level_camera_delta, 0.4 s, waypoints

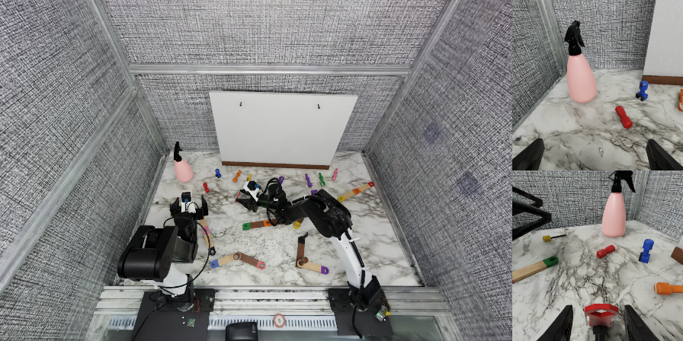R -69 820 526, -93 15 33, 33 -1 94, 47. L -276 768 475, -20 14 97, 98 10 19, 93. Camera 886, 0 77 64, 100 0 0

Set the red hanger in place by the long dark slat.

R500501500499501500491
